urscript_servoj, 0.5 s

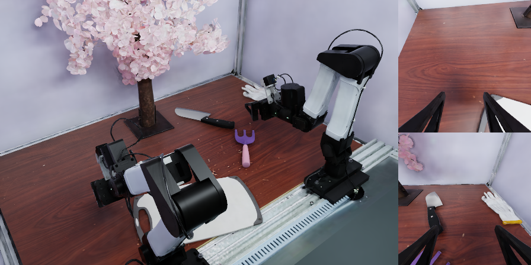R joints 2 89 9 67 9 0, 353 -314 112, 97 -11 -23, -10 -99 5, 95. L joints -2 61 20 -3 -2 1, 294 302 79, 73 2 -69, -2 -100 -5, 67. Camera -429 535 788, 65 -48 -58, -60 -80 0
servoj([0.0316, 1.5506, 0.1560, 1.1610, 0.1540, -0.0051]) # right
rq_move(1) # right
servoj([-0.0331, 1.0572, 0.3494, -0.0481, -0.0421, 0.0213]) # left
rq_move(77) # left

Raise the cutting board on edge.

servoj([-0.1015, 1.1818, 0.6863, -0.8426, -0.0076, 0.1423]) # left
rq_move(135) # left
